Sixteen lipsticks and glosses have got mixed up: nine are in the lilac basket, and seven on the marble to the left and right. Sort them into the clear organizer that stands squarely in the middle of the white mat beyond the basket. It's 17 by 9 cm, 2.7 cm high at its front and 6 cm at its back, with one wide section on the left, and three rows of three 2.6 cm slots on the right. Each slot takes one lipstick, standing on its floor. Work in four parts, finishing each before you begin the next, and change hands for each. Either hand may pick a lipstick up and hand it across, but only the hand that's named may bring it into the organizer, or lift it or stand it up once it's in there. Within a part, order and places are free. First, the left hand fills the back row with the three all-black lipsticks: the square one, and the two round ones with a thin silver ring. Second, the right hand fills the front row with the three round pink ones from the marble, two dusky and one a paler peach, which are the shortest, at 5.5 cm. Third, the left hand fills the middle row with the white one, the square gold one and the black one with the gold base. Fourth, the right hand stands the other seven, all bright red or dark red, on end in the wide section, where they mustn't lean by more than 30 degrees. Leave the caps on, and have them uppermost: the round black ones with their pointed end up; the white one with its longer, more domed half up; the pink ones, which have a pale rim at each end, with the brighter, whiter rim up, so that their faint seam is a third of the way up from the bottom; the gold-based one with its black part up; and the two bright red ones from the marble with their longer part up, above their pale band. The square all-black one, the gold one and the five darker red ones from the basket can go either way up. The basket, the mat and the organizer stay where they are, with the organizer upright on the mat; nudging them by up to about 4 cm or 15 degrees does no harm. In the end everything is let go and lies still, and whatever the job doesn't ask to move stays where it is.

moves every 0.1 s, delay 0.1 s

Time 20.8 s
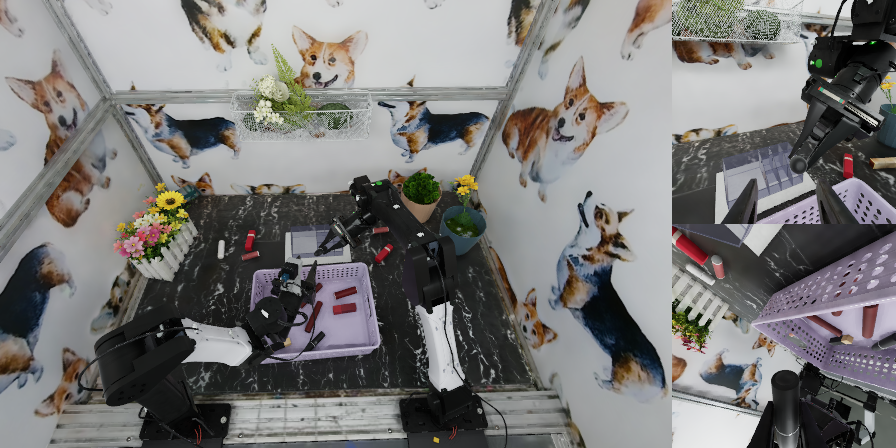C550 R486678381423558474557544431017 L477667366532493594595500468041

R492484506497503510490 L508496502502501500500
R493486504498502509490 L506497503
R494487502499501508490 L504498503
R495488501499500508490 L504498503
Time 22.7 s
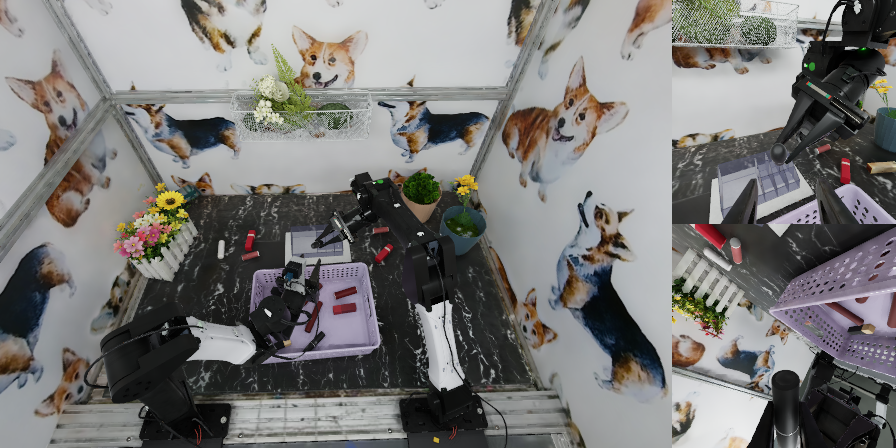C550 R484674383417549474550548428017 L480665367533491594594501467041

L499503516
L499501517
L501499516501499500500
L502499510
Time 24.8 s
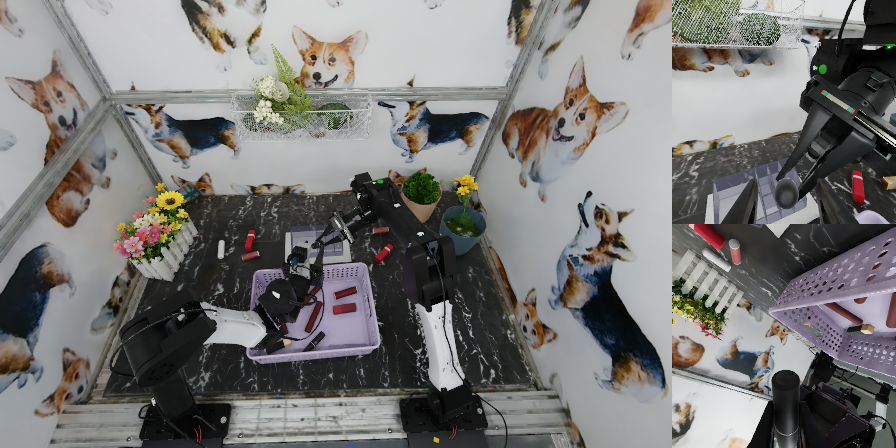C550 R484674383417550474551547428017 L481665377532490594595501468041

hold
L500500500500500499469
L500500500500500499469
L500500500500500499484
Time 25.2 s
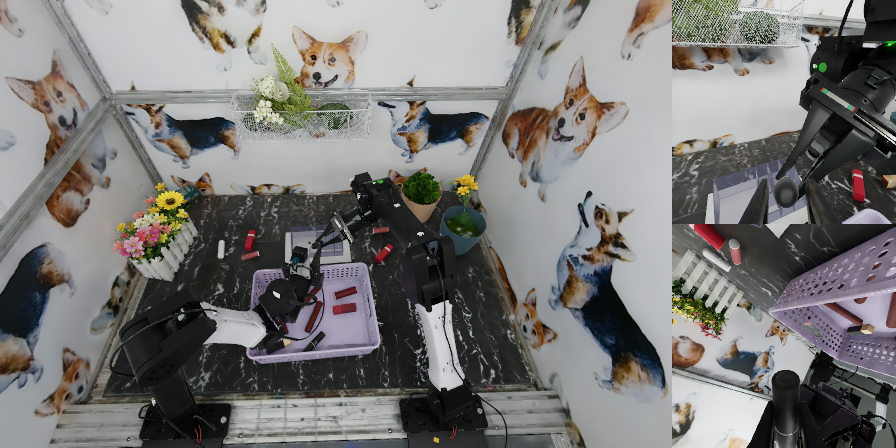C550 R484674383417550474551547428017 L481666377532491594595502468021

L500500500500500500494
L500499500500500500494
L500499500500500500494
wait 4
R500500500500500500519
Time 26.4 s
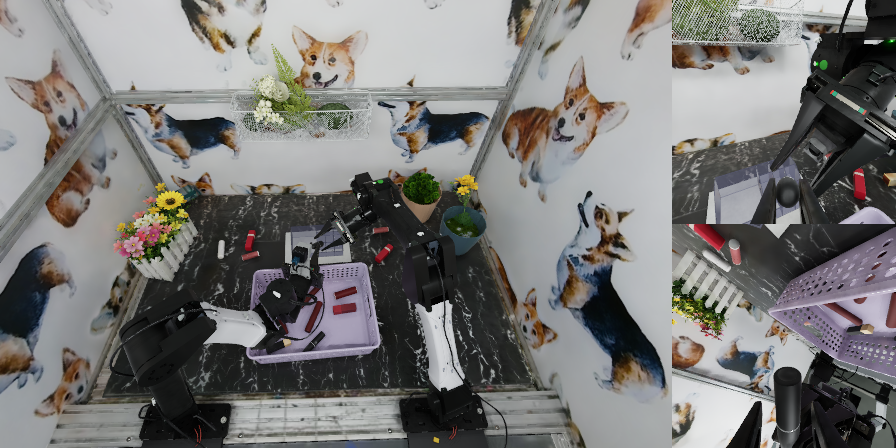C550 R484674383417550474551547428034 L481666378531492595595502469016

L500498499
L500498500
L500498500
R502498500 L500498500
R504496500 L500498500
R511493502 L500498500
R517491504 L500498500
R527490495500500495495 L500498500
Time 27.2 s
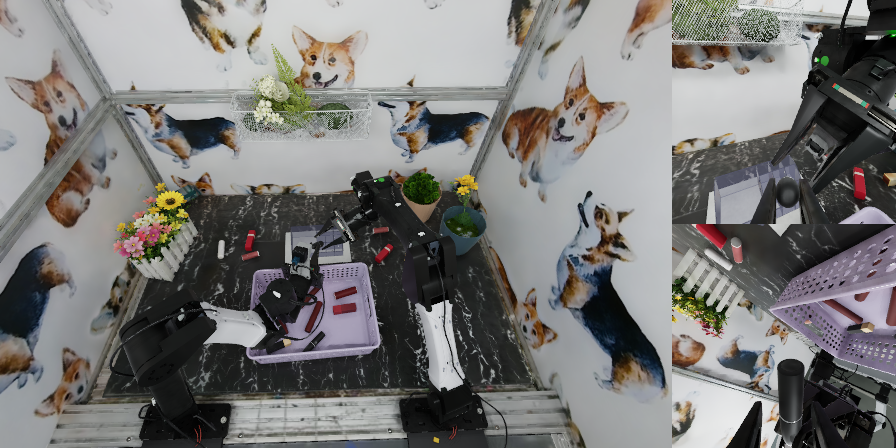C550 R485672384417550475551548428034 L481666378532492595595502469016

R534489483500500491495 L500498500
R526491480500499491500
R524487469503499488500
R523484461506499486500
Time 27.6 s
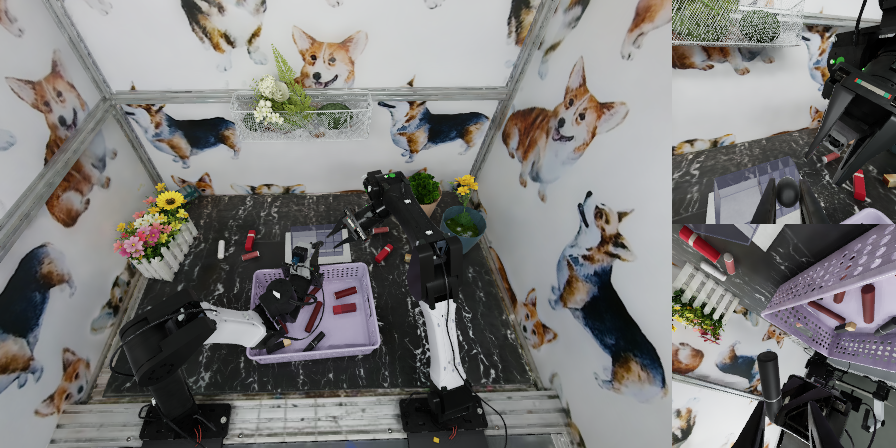C550 R493672383420555475553543427030 L481666377531491595595502469016

R523485458506499484500
R521486458508499483500
R518492457508499482500
R516499458506500482500
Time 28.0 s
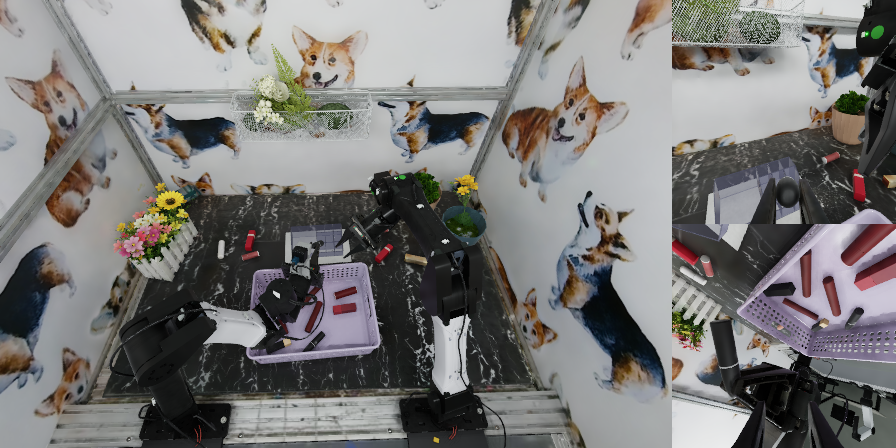C550 R499668371429567477559538429030 L481666378531491595595502469016

R515499460507501482500 L502502506498500500490
R515499461508502482500 L504504512495500501490
R515500463507502483500 L505506515494500502504
R514500462507502482500 L507515521489500505500
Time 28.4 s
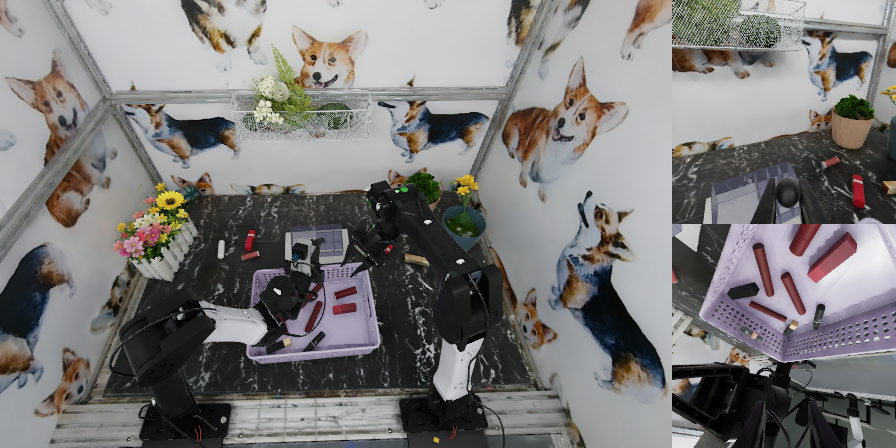C550 R503668357442578478566530431030 L482663379531490595595500469016

R515502461508502481500 L509522525485500507500
R514503463507503482500 L510525526484500508490
R516503462507503482500 L511530528481500509490
R517502463507504481500 L511536529479500510504
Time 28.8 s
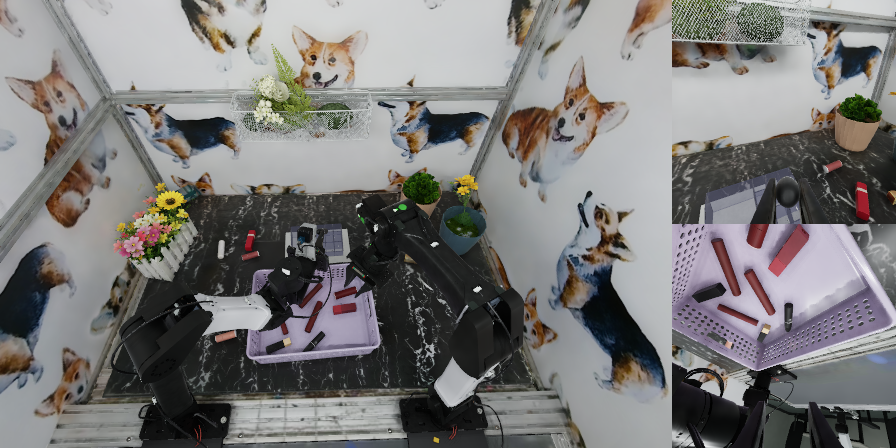C550 R505668344456588482571522433030 L485662387530498595595499470016

R517503464507504482500 L510536528479500510500
R518503463507504482500 L510538531477499510500
R521503462506505481500 L510540533475498511490
R519503472505505484500 L508536525478498509490
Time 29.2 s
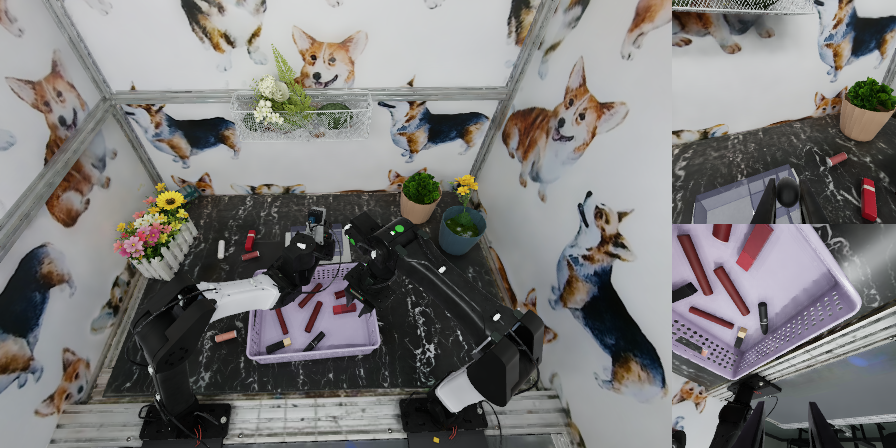C550 R507668331470594487575515435030 L489665398529514595596499471016

R519502476504506486500 L506539525477497509504
R520502479504506486500 L505541526475496510500
R519502483504505489500 L504536521479497508500
R516501489503504492500 L502538521477496508490
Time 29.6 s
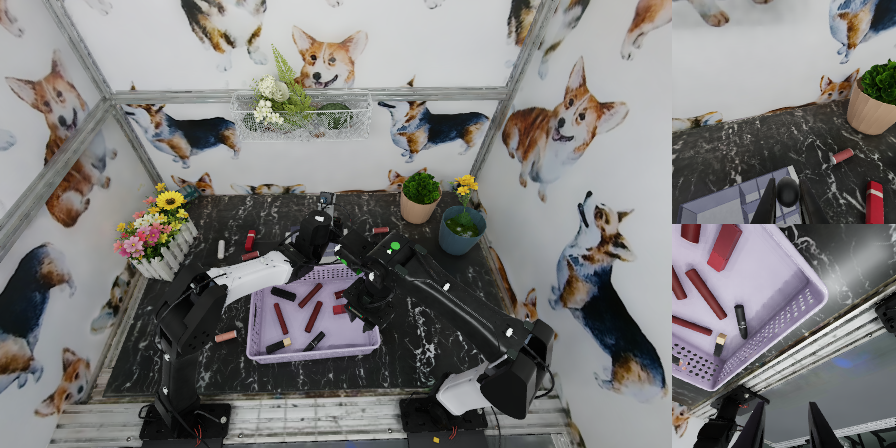C550 R509668323481598490575508434030 L494668409526530592596498473016

R514501496503504495500 L500539519476495509490
R512501498502503496500 L502535519479496508504
R511501499502502496500 L498536514480495508500
R510501498502501497500 L495538509480496508500
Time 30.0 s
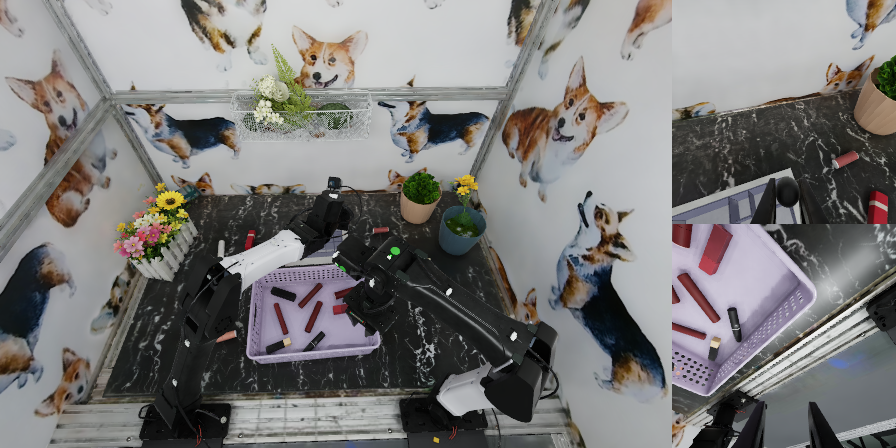C550 R510668322484598491574506433030 L497671418523544587597497476016

R509501498502501497500 L497534509482496507490
R506500499 L495532506484496507490
R503500500 L494531503485496507504
R500500500 L493528499488497507500
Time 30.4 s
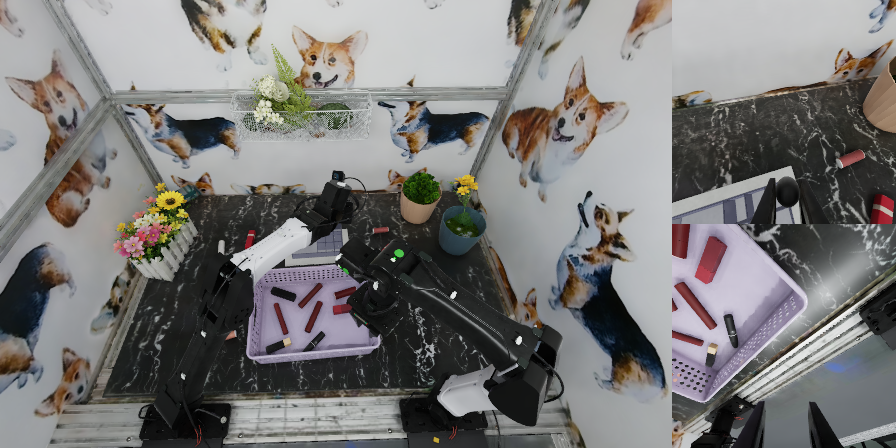C550 R513668322486599493573505432030 L499674423520553582598496479016

L492529496490498506500
L491530494492498506490
L492528496494498504490
L493528497495498504504
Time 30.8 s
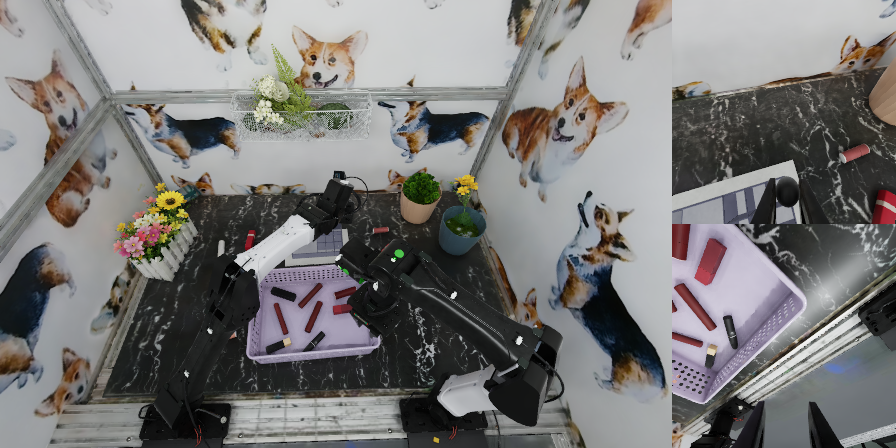C550 R513668322487599493573505432030 L498677424518558580598497480016

L493528498495498504500
L494521499496498503500
L495518500497498503490
L495518500497498503490
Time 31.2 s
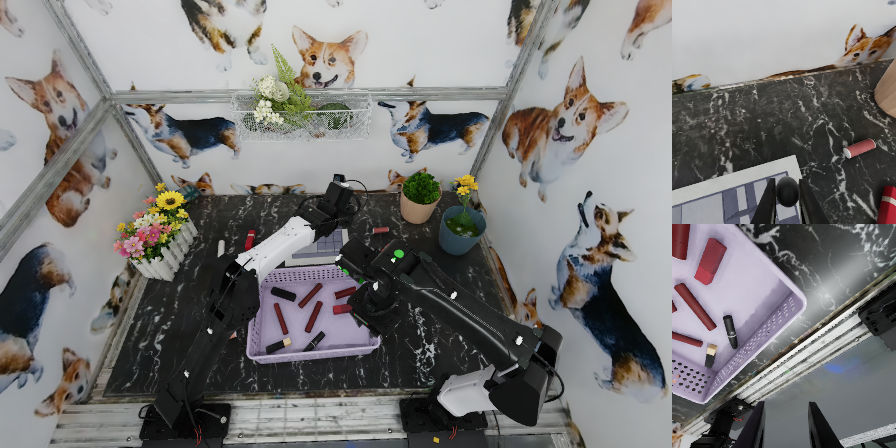C550 R513668321487599493573505432030 L498680423517560578598498481016

L495518500497498503504
L495518500497498503500
L495518500497499503500
L495516499497499503490
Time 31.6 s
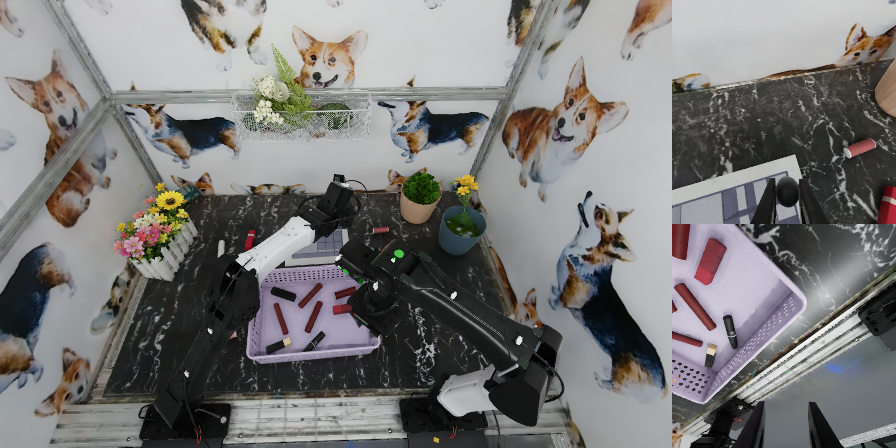C550 R513668321487599493573505432030 L498680423517560578598498481016

L495512499498499502490
L496508499499499502504
L497504499
hold
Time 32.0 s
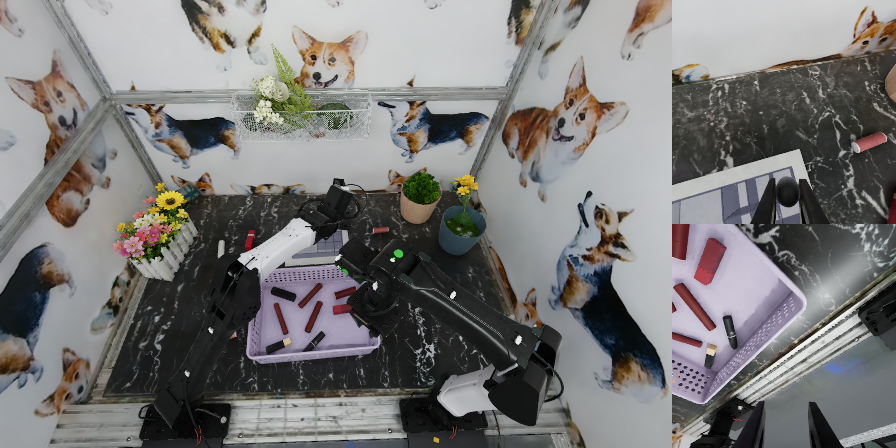C550 R513668321487599493573505432030 L497685423515563577598500481016

L499497501501499500490
L500497501
L500496501501500499504
L501496501
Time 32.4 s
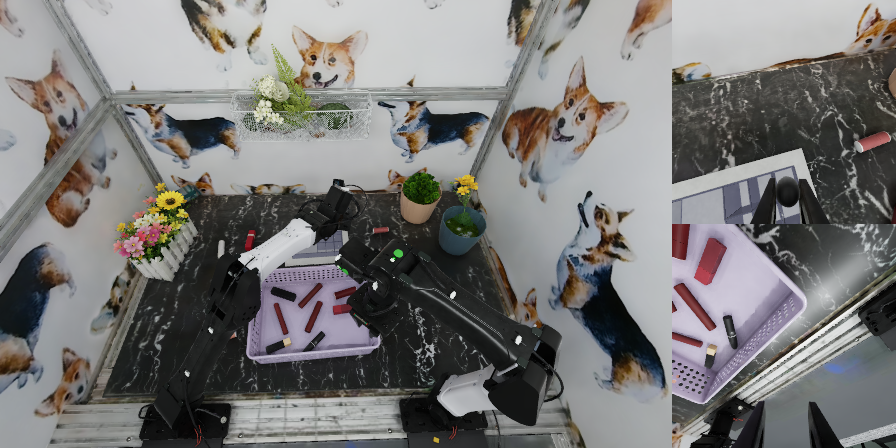C550 R513668322487599493573505432030 L496685423514563577598500482016

L501497501
L500497500500500499490
L500498500
L500498500500500500504
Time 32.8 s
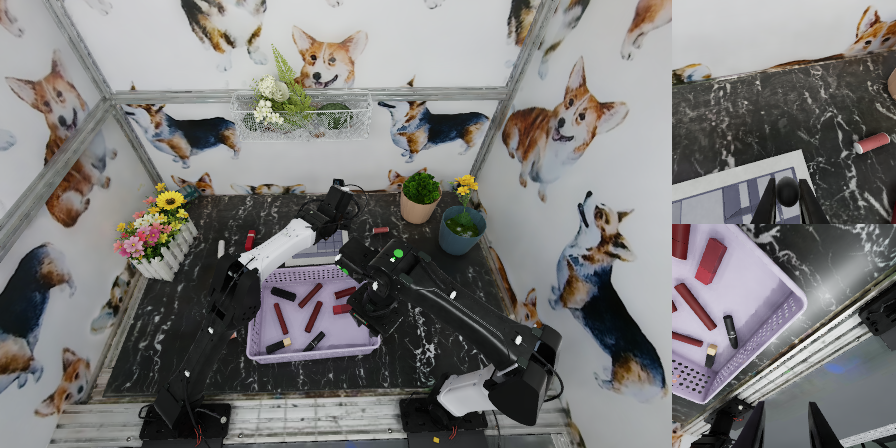C550 R513668322487599493573505432030 L497685423514562577598500482016

L500498500
L501498500
L501498500500500500490
L501498500
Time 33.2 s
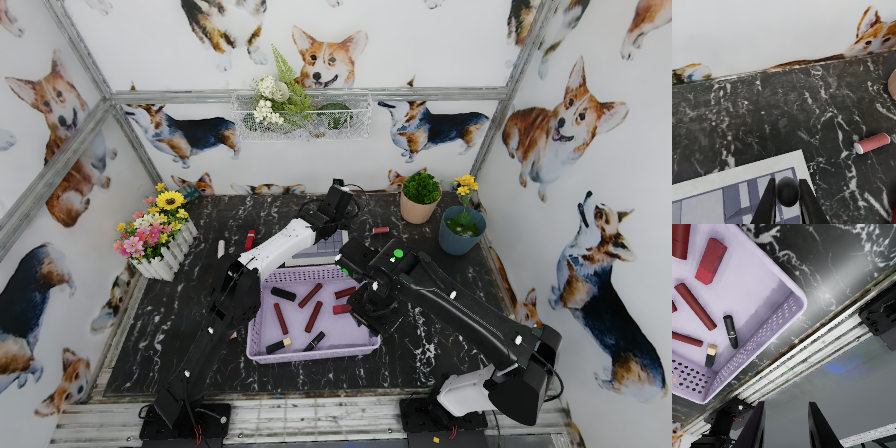C550 R513668322487599493573505432030 L496685423514562577598500482016

L501498500500500500504
hold
hold
L500503499499500500490
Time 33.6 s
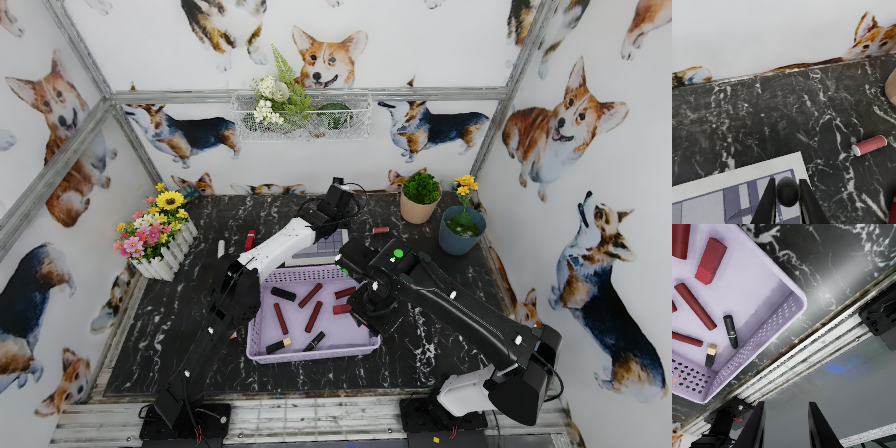C550 R513668322487599493573505432030 L497683423515562577598499482016

L500503499
L500503499500500500504
L500502499
L499504499
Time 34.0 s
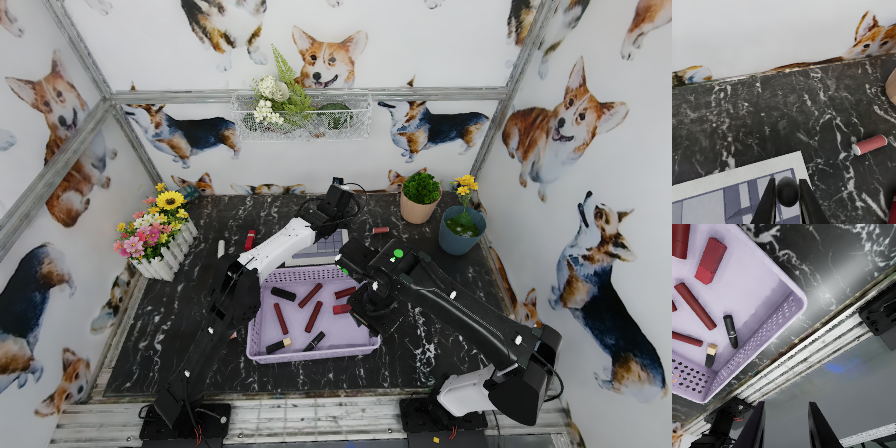C550 R513668322487599493573505432030 L497684423514562577598499482016

L499506499499500501490
L499506500
L500504500500500500504
L500506500
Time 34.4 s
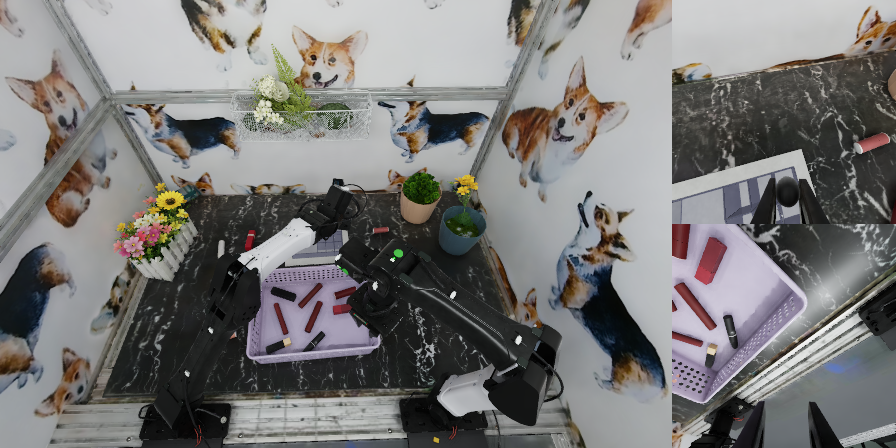C550 R513668322487599493573505432030 L496685423514563577598500482016

L500508500
L500510500500500500490
L500509501
L500508501500500500504
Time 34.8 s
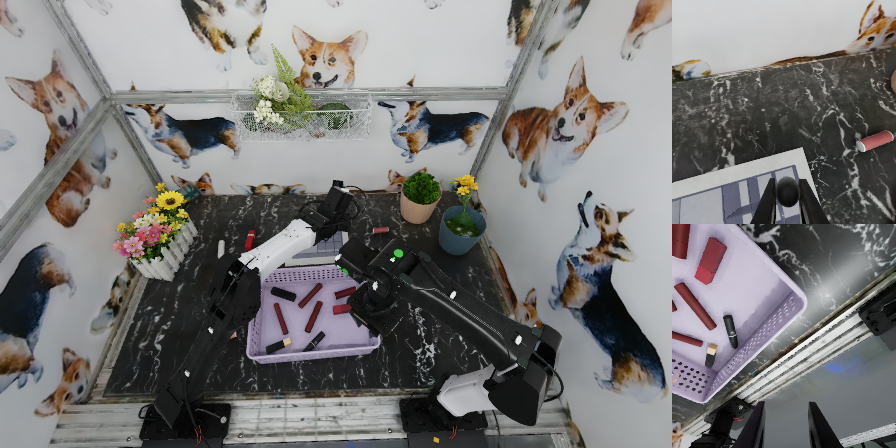C550 R513668322487599493573505432030 L496687422514563576598500482016

L501508501
L501511501
L500513501500500500490
L500515501
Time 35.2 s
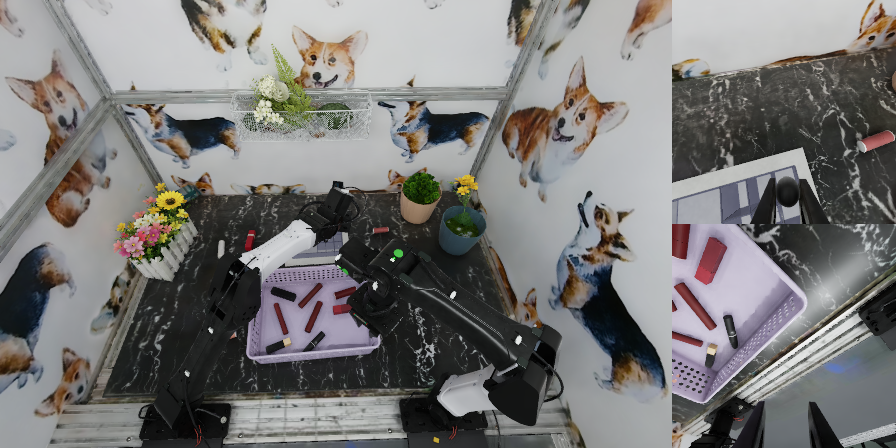C550 R513668322487599493573505432030 L496688423514563576598500482016

L501515501500500500504
L501512501
L501512501
L501512501501500499490
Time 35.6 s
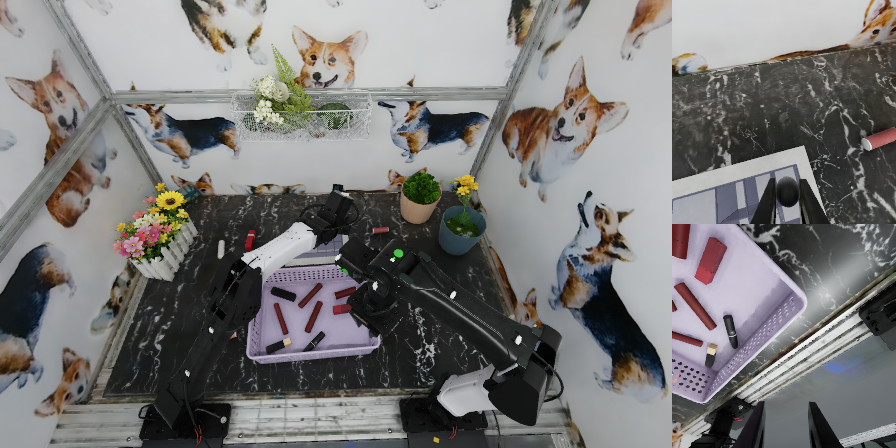C550 R513668322487599493573505432030 L496690423513563576598500482016

L501511501
L501512501500500499504
L501510501
L501510501
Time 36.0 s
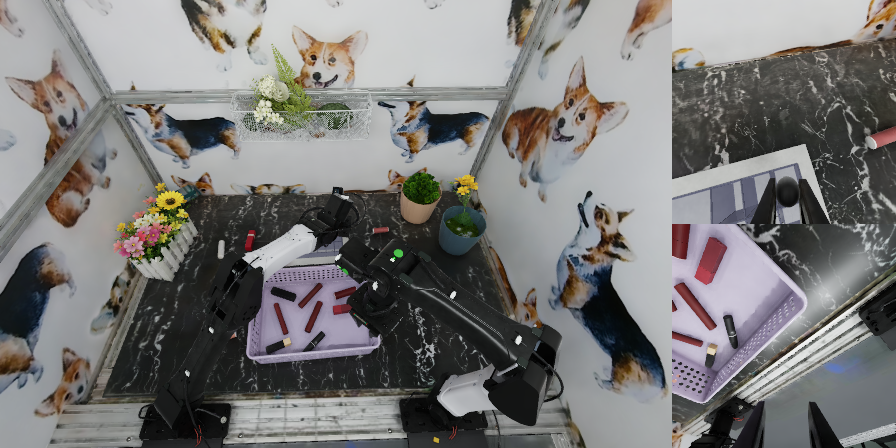C550 R513668322487599493573505432030 L496693423513563576598500483016

L501513501500500500490
L501513501
L501513501501501500504
L500513500
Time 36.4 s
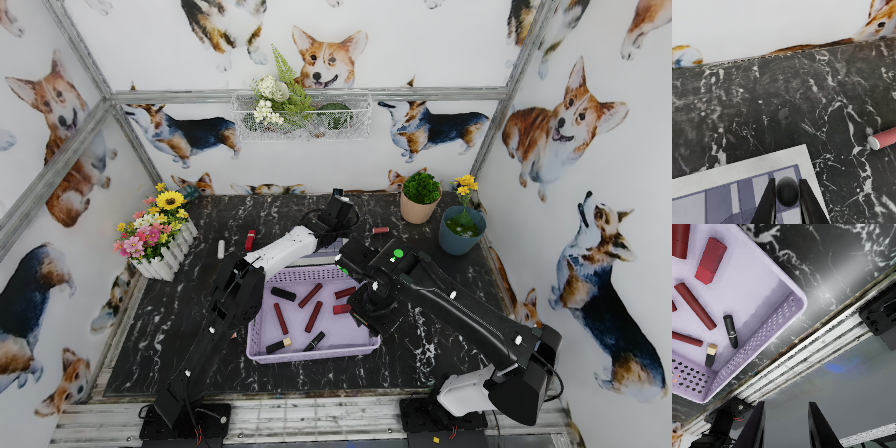C550 R513668322487599493573505432030 L496695423513563576598500483016

L500511500
L501506501501500499490
L502503502
L502505501501501499504
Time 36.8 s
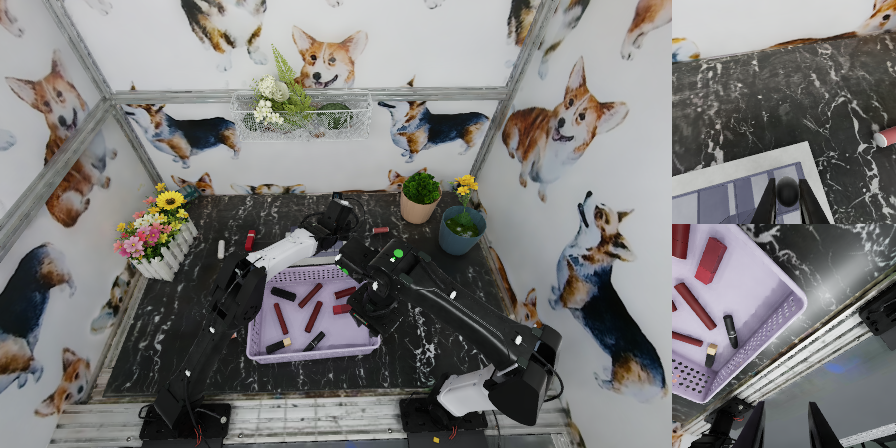C550 R513668322487599493573505432030 L496698423513563576598500483016

L501505501
L501506500
L501506500500501500490
L500506500
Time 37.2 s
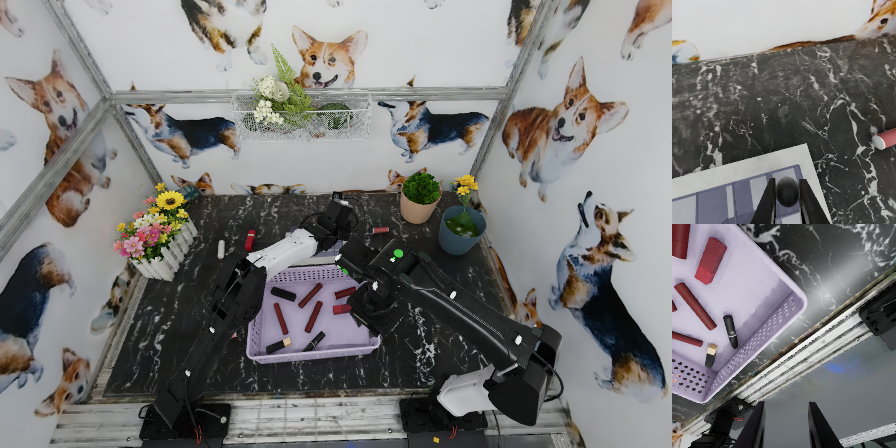C550 R513668322487599493573505432030 L496698423514562577598499483016

L500506499500501500504
L500505499
L501502500
L501498501500500500490
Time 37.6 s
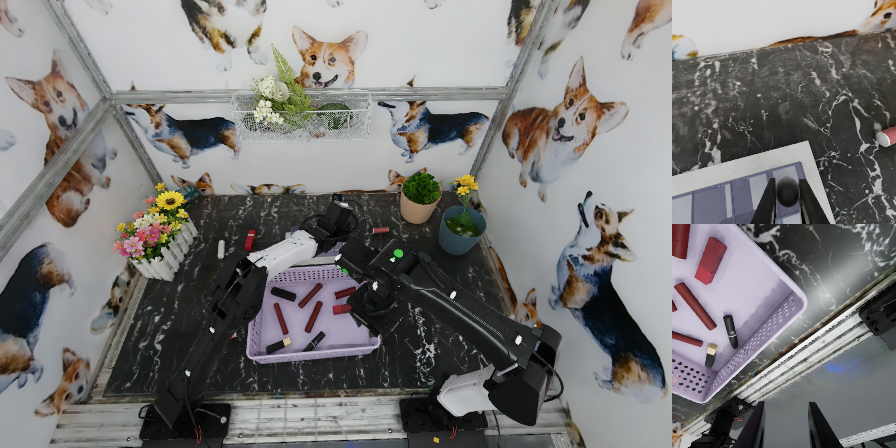C550 R513668322487599493573505432030 L496700423514563577598500483016

L501498501
L501498501500500500504
L501498501
L501498500
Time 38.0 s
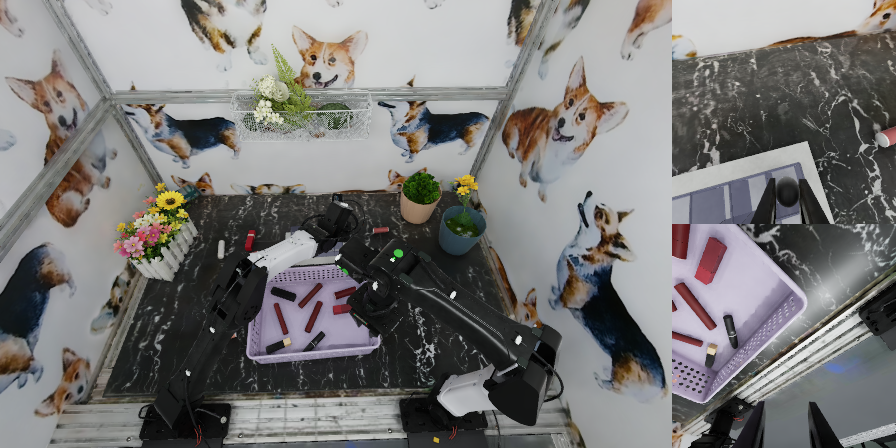C550 R513668322487599493573505432030 L496700423514563577598499483016

L500498500500500500490
L500498500
L500499500500500500504
hold
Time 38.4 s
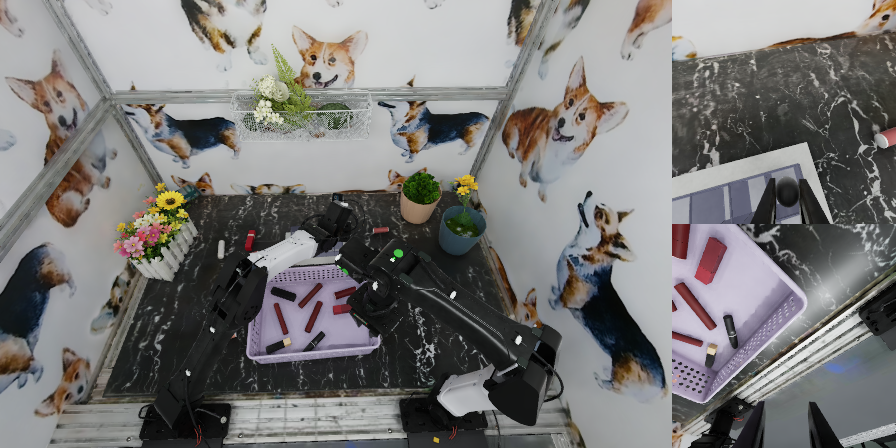C550 R513668322487599493573505432030 L496699423514563577598499482016

hold
L500500499500500500490
L500500499500500500521
L500500499500500500522
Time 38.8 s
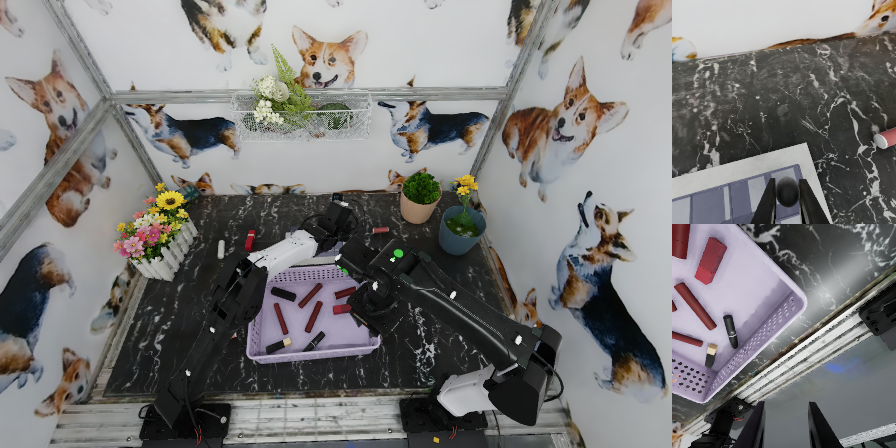C550 R513668322487599493573505432030 L496699423514562577598499482018

L500500500500500500516
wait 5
L500498499
L500497500
L500494499
L500491499
R496506502 L500485500
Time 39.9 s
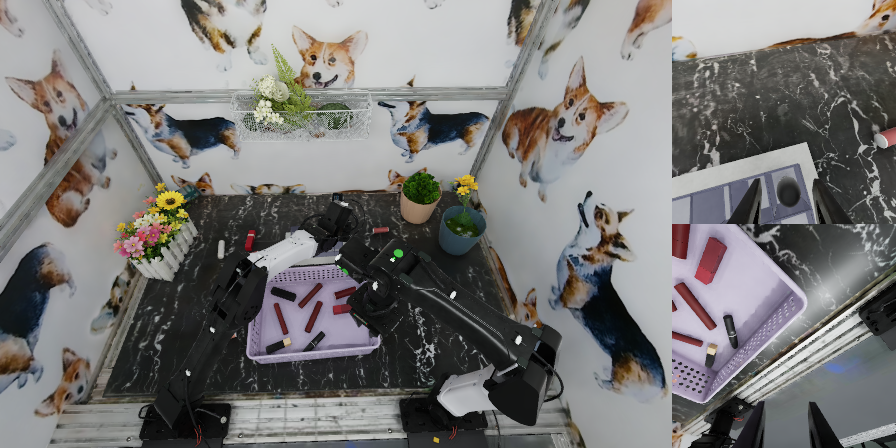C550 R513668322487599493573505432030 L496699423514563577598499482036

R492511505499500499500 L500479500
R485520509498500498500 L499471501
R480527512497500497500 L497467500
R479529512498500498500 L484466505500497500500
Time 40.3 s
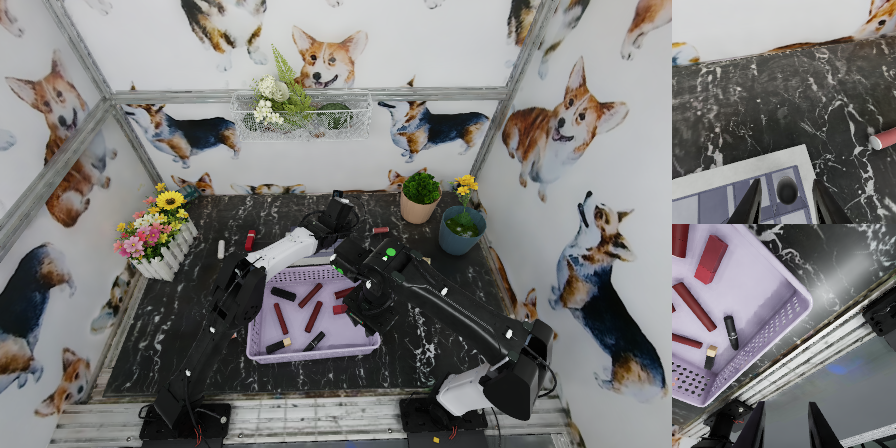C550 R510671323488599491573503432030 L497696423514563576598499482036

R480528512498501498500 L470468510500494500500
R481525511 L459470513500492501500
R481525511499501499500 L453472516501491500500
R481525511499501498500 L454469516502491499500
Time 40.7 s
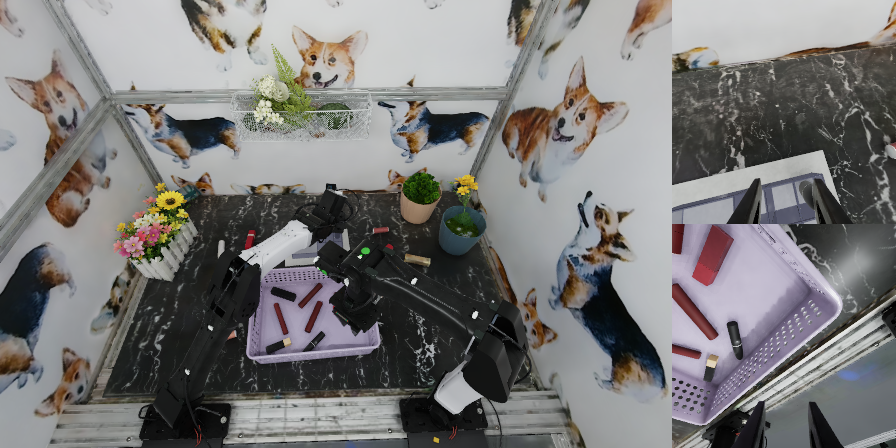C550 R504679326491599489574499432030 L489693426509565575599501487036

R482525510 L457467515504492498500
R482525511498501498500 L458472514504492498500
R481523512499501498500 L457479514503492498500
R481523512 L458484515503492498500
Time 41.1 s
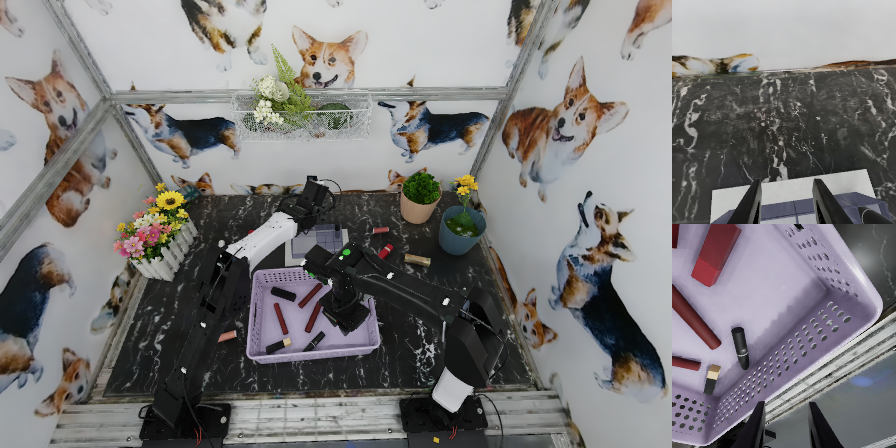C550 R499687329495599486573494432030 L475691432502565576600501497036

R480522512500500499500 L458487516503492499500
R481521512500500499500 L459487516504492498500
R480520513499500499500 L461488515504493498500
R486515510 L474488510504495499500
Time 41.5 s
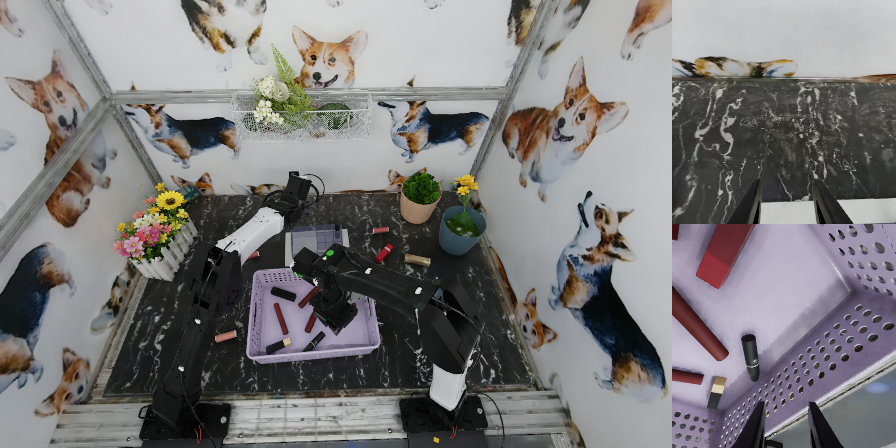C550 R493694332497599484573491433030 L461692437495565576600501506036

R488513508 L477488509504496499500
R490512506500501499500 L481487509504496499500
R489512506 L481489508503496499500
R490512505 L480491508503496499500
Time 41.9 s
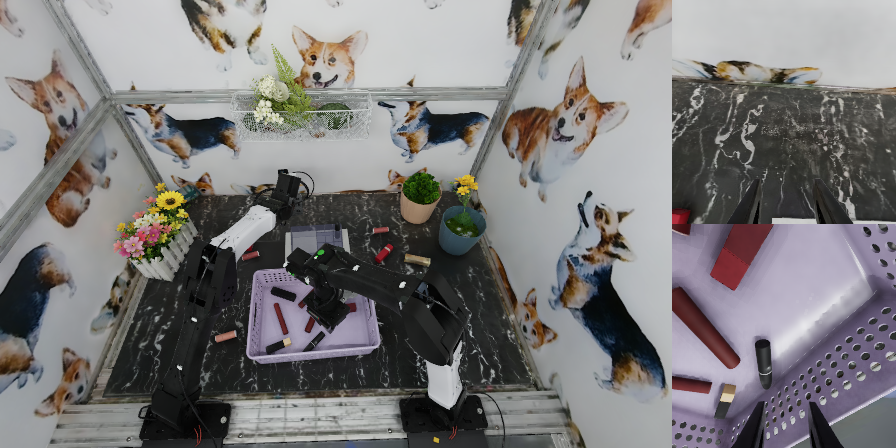C550 R490698335498599483573490433030 L453692440491565576599501511036

R494510504499501499500 L484491507503497499500
R495507504 L487491507503498499500
R495507504 L490492506502498499500
R496507503499501499500 L491492505
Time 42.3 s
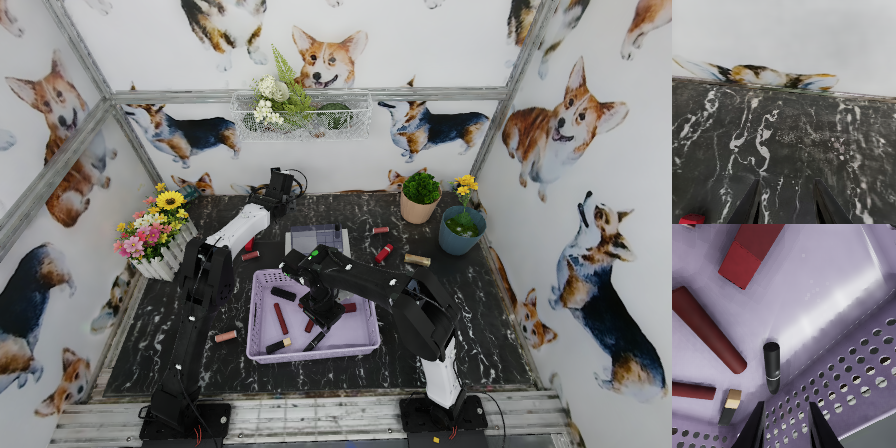C550 R488700336498598483573489433030 L448692442489564576599500514036

R496507503 L491492506
R496507503 L491495506502498500500
R496507502 L491495506
R497506502 L494496505
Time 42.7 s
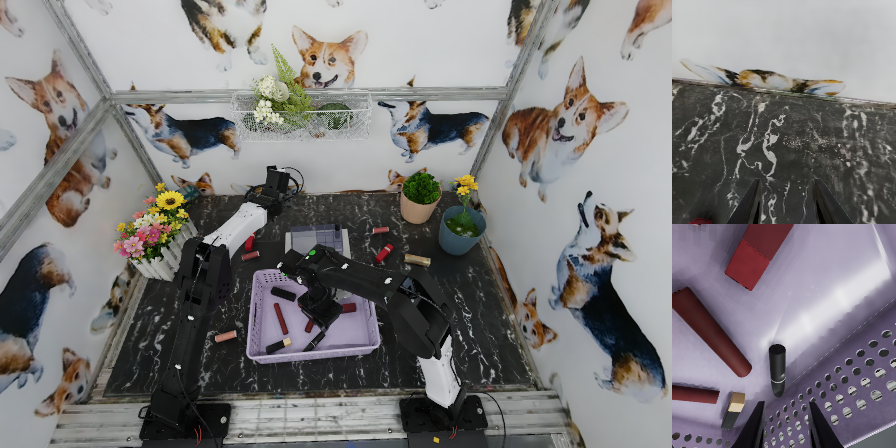C550 R486702337499598482573489433030 L445691443488564576599500516036

R498505501 L495498504
R499504501 L497498503
R499503500 L498499502
R499503500 L498499502
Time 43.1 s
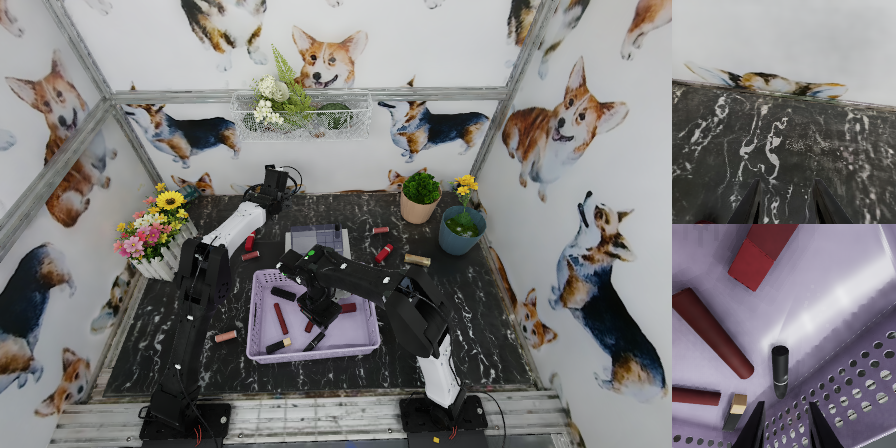C550 R486702337499598482573489432030 L444690444487563576599500516036

R500503500 L498499502
R500503500 L499499502
L499499502
L499499502
hold
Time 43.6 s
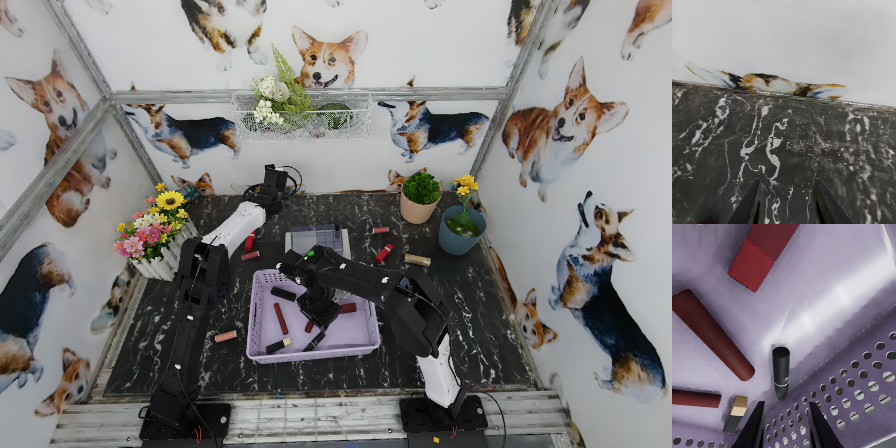C550 R486703337499598482573489432030 L444690444487563577599500516036

hold
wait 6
R500504500
R500508500
R500515499
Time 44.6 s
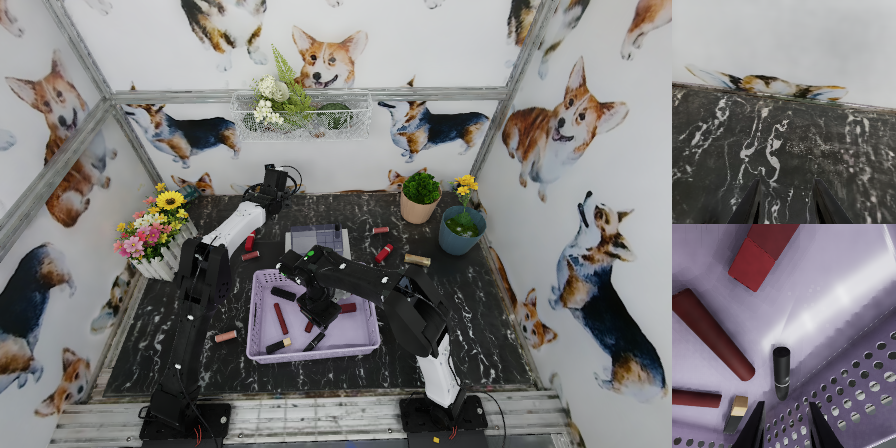C550 R486703337499598482573489432030 L444690444487563577599500516036

R501520498
R500522498
R499520499
R497514499
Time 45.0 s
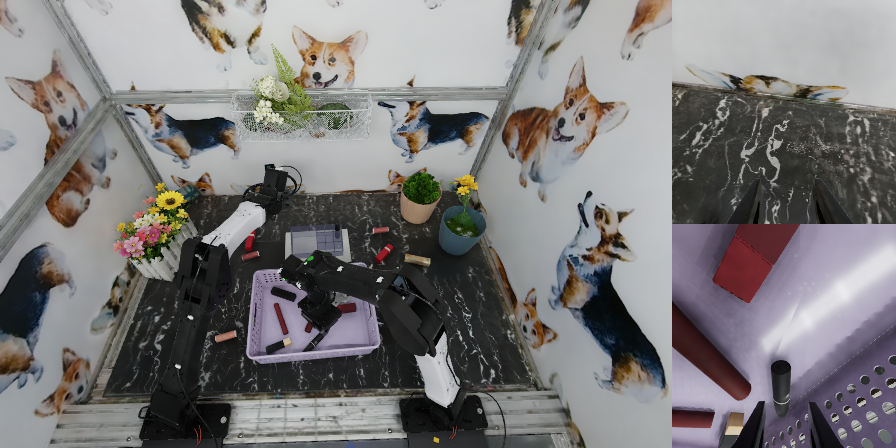C550 R486709337500598481572487432030 L444690444487563577599500517036

R498511499
R498510499
R499510498
R500511498
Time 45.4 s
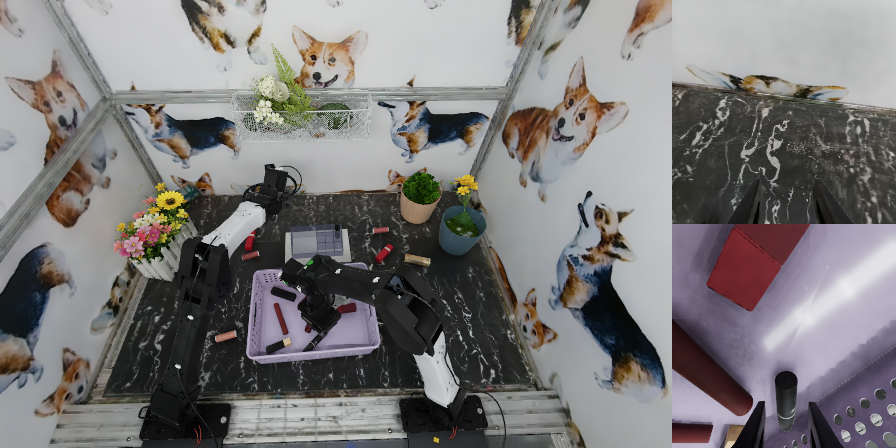C550 R486712337499598482572488432030 L444690444487563577599500517036

R500511497
R500510497
R500508497
R500506498
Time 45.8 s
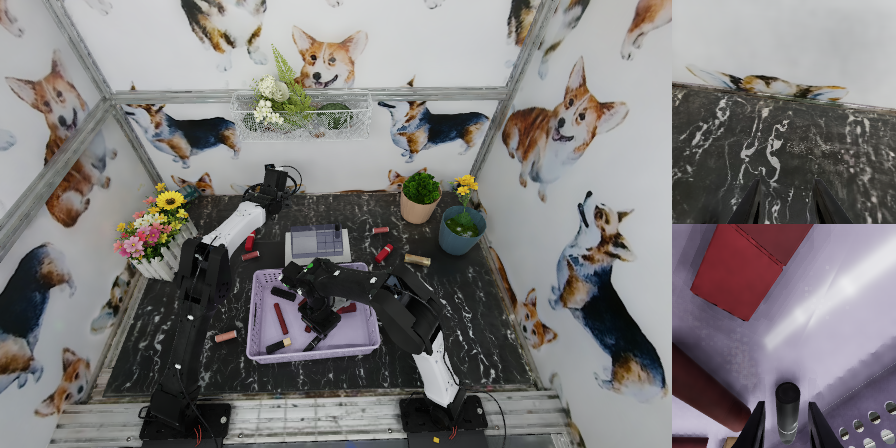C550 R485715336499598482572488432030 L444690444487563577599500517036

R501505498
R501504498
R502503497
R502503498
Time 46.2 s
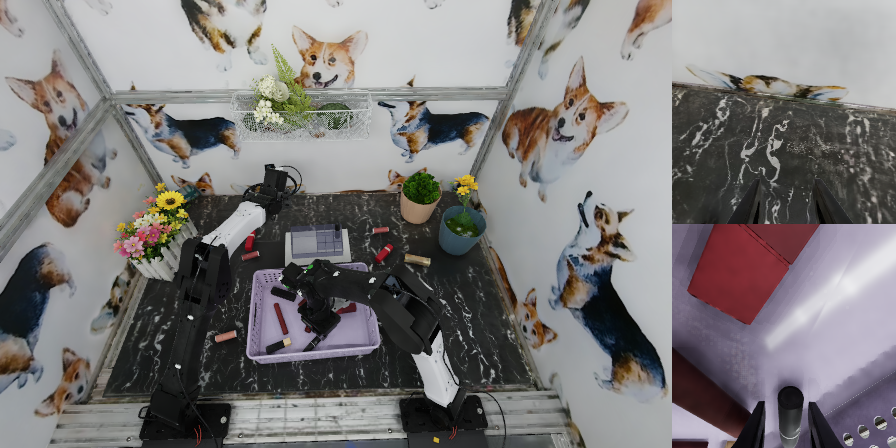C550 R485716336498598482572489432030 L444690444487563577599500517036

R502502497
R502502497
R501502498
hold
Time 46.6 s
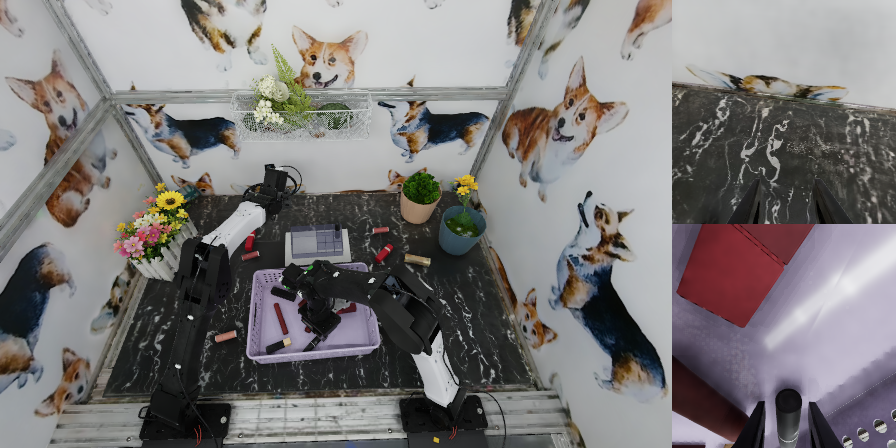C550 R485716336499598482572489432030 L444690444487563577599500517036

hold
hold
R500500500501500499480
R500500500501500499480
